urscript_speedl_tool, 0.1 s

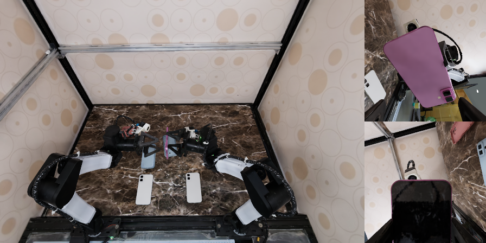R -59 663 442, -94 10 32, 1 96 -27, 71. L -116 666 416, 100 3 0, 3 -99 -14, 94. Camera 885, 0 77 64, 100 0 0

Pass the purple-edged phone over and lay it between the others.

speedl(in_tool([-0.002, -0.003, -0.001, 0.00, 0.00, 0.00]), a=5) # right
rq_move(94) # right
speedl(in_tool([0.000, 0.000, 0.000, 0.00, 0.00, 1.90]), a=5) # left
rq_move(0) # left
